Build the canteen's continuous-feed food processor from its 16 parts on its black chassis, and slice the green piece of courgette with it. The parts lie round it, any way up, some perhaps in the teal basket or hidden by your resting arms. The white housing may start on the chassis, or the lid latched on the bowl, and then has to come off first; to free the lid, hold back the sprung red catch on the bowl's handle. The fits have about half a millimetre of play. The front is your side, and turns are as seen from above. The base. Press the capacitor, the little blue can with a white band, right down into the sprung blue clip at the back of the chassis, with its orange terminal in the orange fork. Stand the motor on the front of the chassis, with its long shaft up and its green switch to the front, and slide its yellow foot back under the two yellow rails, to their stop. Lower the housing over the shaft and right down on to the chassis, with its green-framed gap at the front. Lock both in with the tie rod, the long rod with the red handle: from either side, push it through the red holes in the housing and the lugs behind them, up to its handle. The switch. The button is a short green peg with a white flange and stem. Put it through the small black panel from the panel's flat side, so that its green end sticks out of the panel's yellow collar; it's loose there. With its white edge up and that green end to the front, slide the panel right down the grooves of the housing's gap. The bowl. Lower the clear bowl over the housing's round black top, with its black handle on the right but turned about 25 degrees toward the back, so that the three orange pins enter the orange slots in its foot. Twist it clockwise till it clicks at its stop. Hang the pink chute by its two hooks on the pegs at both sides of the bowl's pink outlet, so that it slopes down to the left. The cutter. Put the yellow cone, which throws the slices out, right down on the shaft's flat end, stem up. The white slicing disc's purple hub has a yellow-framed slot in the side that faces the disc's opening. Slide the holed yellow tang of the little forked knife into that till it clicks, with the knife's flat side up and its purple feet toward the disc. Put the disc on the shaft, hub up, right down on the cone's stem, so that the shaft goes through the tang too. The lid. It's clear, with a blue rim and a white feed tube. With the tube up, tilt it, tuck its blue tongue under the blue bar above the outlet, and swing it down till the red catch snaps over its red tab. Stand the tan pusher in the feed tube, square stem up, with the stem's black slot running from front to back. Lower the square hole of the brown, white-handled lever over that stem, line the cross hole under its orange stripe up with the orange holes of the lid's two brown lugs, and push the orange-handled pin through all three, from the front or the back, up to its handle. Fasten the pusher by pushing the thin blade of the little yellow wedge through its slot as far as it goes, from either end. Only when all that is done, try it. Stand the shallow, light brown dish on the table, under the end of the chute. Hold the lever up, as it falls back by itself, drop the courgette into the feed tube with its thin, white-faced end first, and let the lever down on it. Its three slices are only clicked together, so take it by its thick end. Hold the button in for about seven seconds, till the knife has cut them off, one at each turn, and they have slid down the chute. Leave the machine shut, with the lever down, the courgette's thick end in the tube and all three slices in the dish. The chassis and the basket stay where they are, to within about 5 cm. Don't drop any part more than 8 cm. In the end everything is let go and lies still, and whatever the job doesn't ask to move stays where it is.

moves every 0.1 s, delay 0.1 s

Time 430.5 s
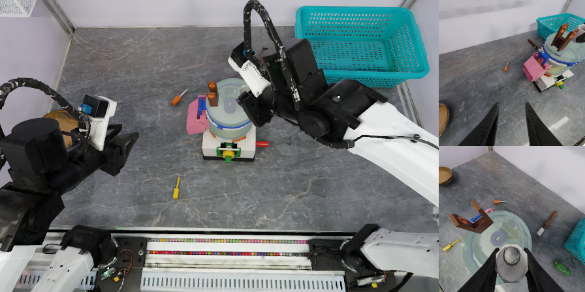C567 R509624334455570556573494568038 L444624314537555575590500456041

R497514500494499504490
R497514500494499504490
R497514500494499503490
R497514500494499503490
R498514500494499503490
R497513500494499503490
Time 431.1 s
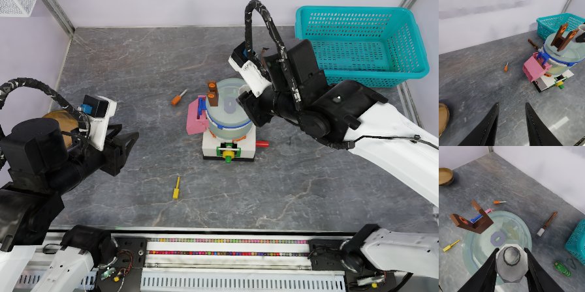C567 R509624334454569556573494568038 L444624314537555575590500456041

R497513499494500503490
R497514499494500503490
R497514499494500503490
R498510499496500503490
R498506499497500503490
R496503499497500500490
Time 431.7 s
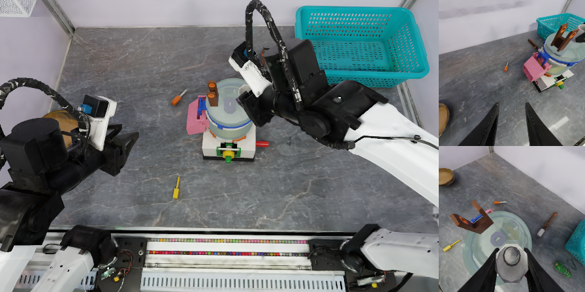C567 R509624334453569556573494568038 L444624314537555575590500456041

R494501499496500497490
R493499499496500494490
R492496499497500491490
R495497499498501493490
R496497498499500495490
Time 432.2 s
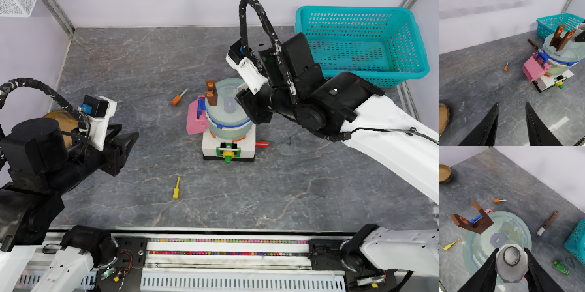C567 R508623335457572554573493568038 L444624314537555575590500456041

R497498498500500497490
R497498498
R497499498
R497498498
R497499498
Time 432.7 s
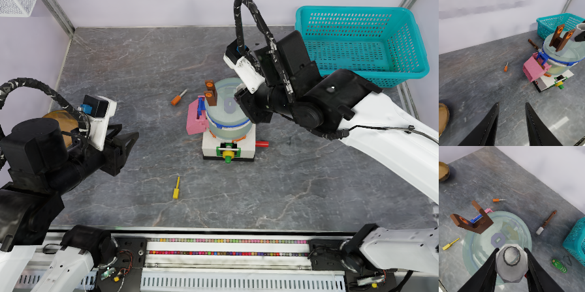C567 R508623335458573554573492568038 L444624314537555575590500456041

R498499498
hold
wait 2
R498500499501499500490
R497499499503499500490
R496500499
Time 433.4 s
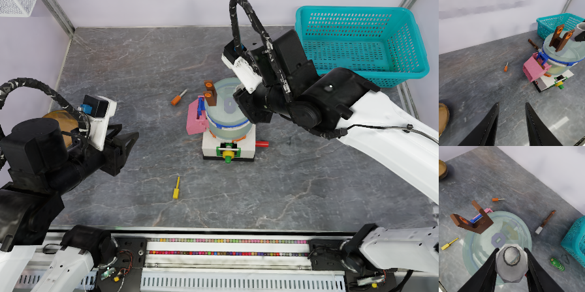C567 R508623335460574554573490567038 L444624314537555575590500456041

R496500499502499501490
R497500500
R497500500
R497501500
R497500500
R497501500
R497500500
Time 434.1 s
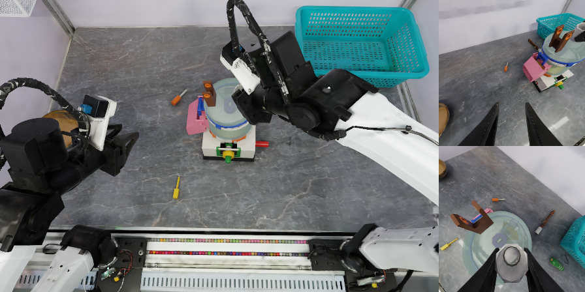C567 R507623334460573555573489567038 L444624314537555575590500456041

R498500500
hold
hold
hold
hold
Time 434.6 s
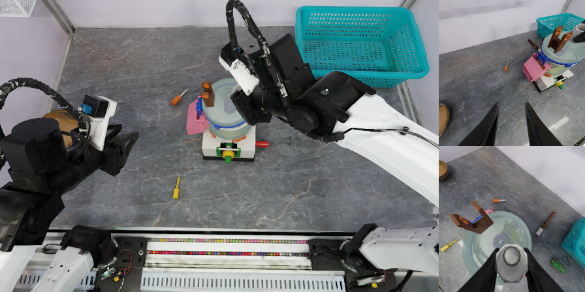C567 R507623334459573555573489568038 L444624314537555575590500456041

R502500500500500502490
R502501501500500504490
R503502501500500505490
R502503501499500506490
R501502500498499504490
R500501500498499503490
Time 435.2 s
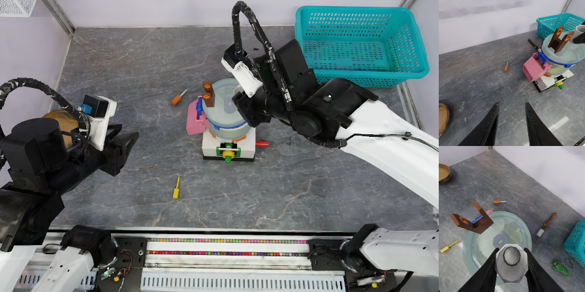C567 R507624334457570556573491568038 L444624314537555575590500456041

hold
hold
hold
hold
hold
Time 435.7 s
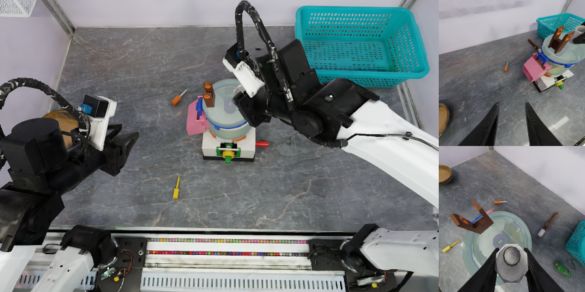C567 R507624334455570556573492568038 L444624314537555575590500456041

hold
hold
hold
hold
R501501500501500502505
R502502501502500503500
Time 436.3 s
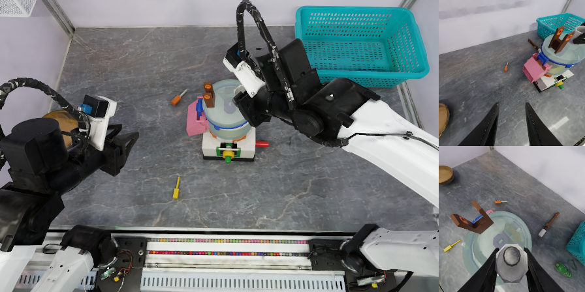C567 R507624334455570555573493568038 L444624314537555575590500456041

R502503501502499505500
R502503500501499505500
R502504500501499505500
R502504500501500505500
R502504500501500504500
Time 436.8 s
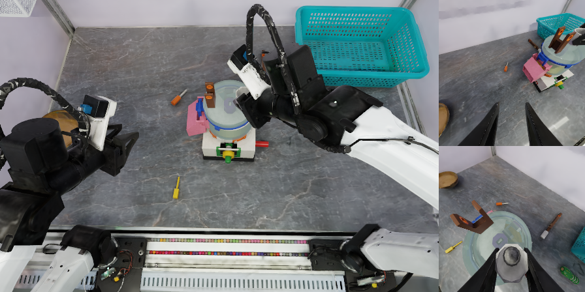C567 R508626334450567555572497569038 L444624314537555575590500456041

R502504500500500504500
R502504500
R501505499
R500504499
R500504499
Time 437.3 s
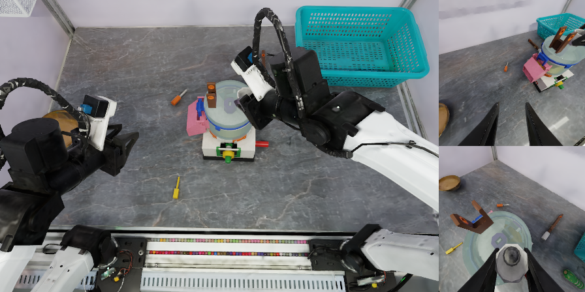C567 R508626334447564556572499569038 L444624314537555575590500456041

R500503499
R500504499
R500503499
R501503499
R500503500
R500503500
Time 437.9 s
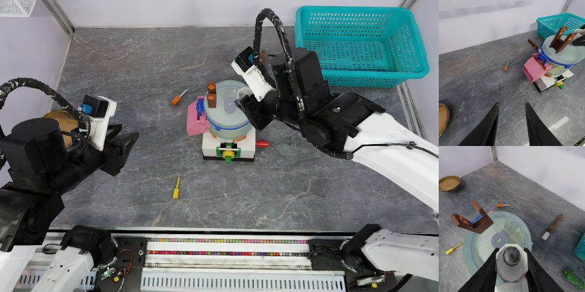C567 R508626334447564556572499569038 L444624314537555575590500456041

R500503499
R500503499
R500503499
R500503500
R500503500
R500503499
R500503499
R500503499
R500503500
R500503499
R500503500
R500503499
R500502500
R500502499
R500502500
R500502500
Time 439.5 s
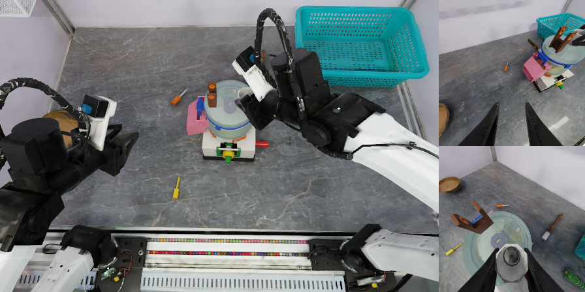C567 R508627335447563556573500569038 L444624314537555575590500456041

R500502500
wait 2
R501501500501501499500
R500502499501502499500
R500502498501504499500
R500502498501505499500
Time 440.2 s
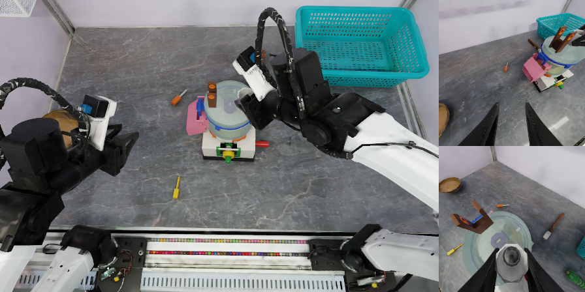C567 R508627335447564556573501568038 L444624314537555575590500456041

R501503498501504499500
R501502498501503499500
R501502499501503499500
R500502498
R500502498
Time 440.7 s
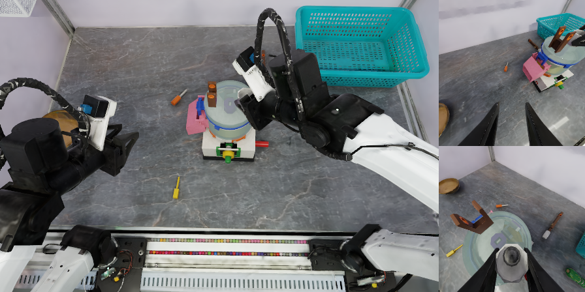C567 R508627334448564557574501567038 L444624314537555575590500456041

R501502499
R501502499
R500502499
R501501500500501500516
R501500501500500500516
R506493497501500500510
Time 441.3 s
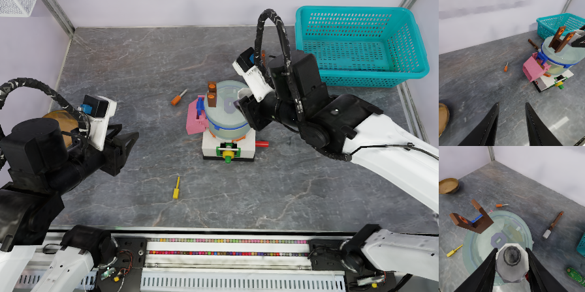C567 R508627334448564556574502567047 L444624314537555575590500456041

R512486493
R516481488
R519476484
R526474486498506497500
R533474490494511494500
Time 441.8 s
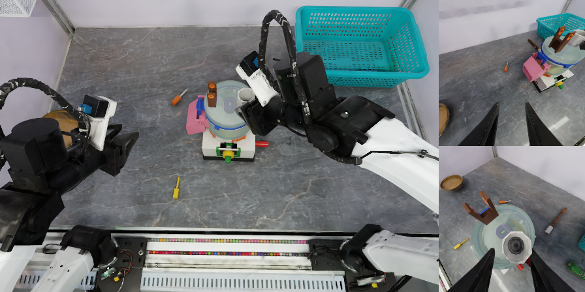C567 R511626329447567553573504568052 L444624314537555575590500456041

R543478495491514492500
R551479500491515492500
R550486500493513492500
R550491498494511492500
R549492498495509493500
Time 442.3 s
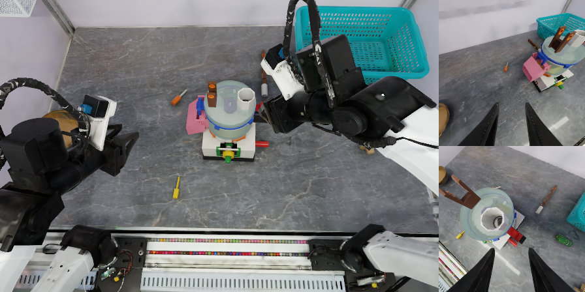C567 R525625326460580546583509556052 L444624314537555575590500456041

R550490500496509494500
R550490501497507494495
R547490500498505494495
R546492500499504494490
R546495501499503494490
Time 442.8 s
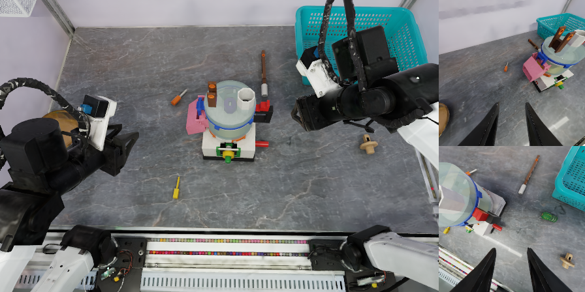C567 R544629325472588538590511541047 L444624314537555575590500456041

R545497502499503494490
R545499502498502493490
R544504503497502493490
R544507503496502492493
R544508504496502492500
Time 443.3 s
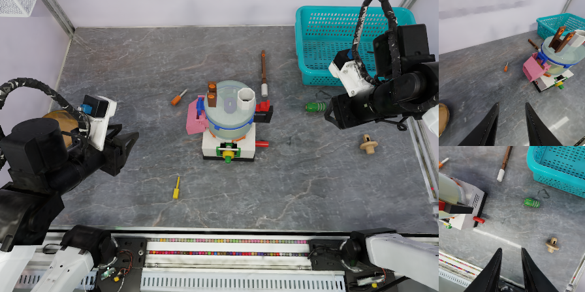C567 R561632325480593532594510531028 L444624314537555575590500456041

R543509503495502492500
R543511504495502492500
R544512504495502491500
R544513504495502490500
R544515504494503490500
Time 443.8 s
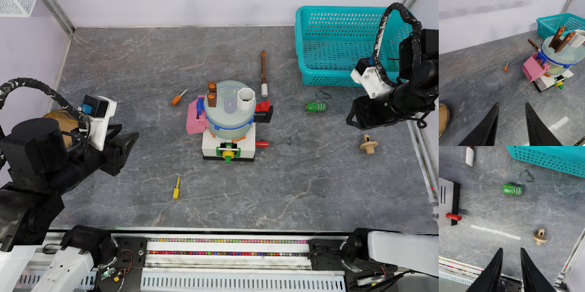C567 R577641326485596522597510522027 L444624314537555575590500456041

R544516504493503489500
R543519505493504488500
R539518506494504488500
R535515506495503488500
R531512506496502489500
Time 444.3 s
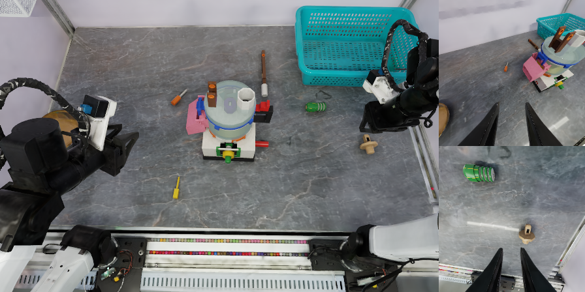C567 R589652325492599509599507512027 L444624314537555575590500456041

R524504505498501490500
R520502505499501491500
R517502504499501491500
R516503504498501492500
R515504503497502492500
